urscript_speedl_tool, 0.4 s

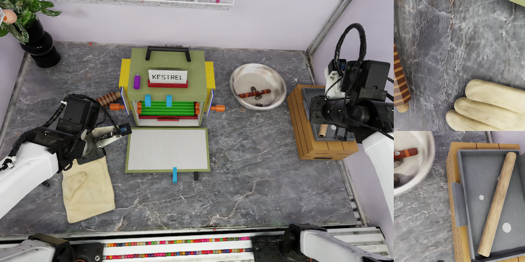R 383 506 337, 24 78 57, 97 -22 -11, 18. L -242 647 280, -14 88 46, 33 48 -81, 58. Camera 734, 8 89 45, 100 -9 0

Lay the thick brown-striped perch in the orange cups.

speedl(in_tool([0.000, 0.000, 0.000, 0.00, 0.00, 0.00]), a=5) # right
rq_move(204) # right
speedl(in_tool([-0.053, -0.122, 0.039, -0.33, -0.15, -0.24]), a=5) # left
rq_move(93) # left
